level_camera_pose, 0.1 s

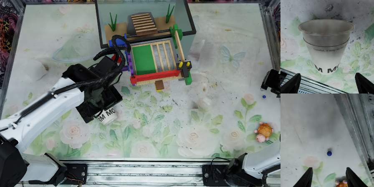R 472 780 291, 7 100 3, 87 -5 -50, 57. L -140 746 217, 3 100 -2, 82 -2 57, 93. Camera 844, -1 94 34, 100 2 0
R618695323507600503587495450057 L465686304503600498582498557093

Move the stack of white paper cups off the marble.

R618696322501600500587499450056 L465686304503600498582498557094
